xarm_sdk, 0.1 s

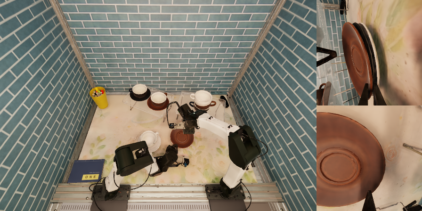R 350 -131 90, 34 -2 -94, 94 -1 34, 0. L 251 -62 32, 79 -48 -38, -32 20 -93, 8. Camera -132 57 892, 65 -1 -76, -1 -100 0
right.set_servo_cartesian([350.1, -131.2, 89.5, 160.3, 0.7, 89.1])
right.set_gripper_position(0)
left.set_servo_cartesian([250.7, -61.9, 32.3, -112.1, -0.1, -121.4])
left.set_gripper_position(68)

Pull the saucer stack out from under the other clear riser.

right.set_servo_cartesian([346.5, -130.4, 81.6, 161.7, 0.2, 90.1])
left.set_servo_cartesian([243.7, -64.1, 39.3, -112.1, -1.3, -121.7])
left.set_gripper_position(421)
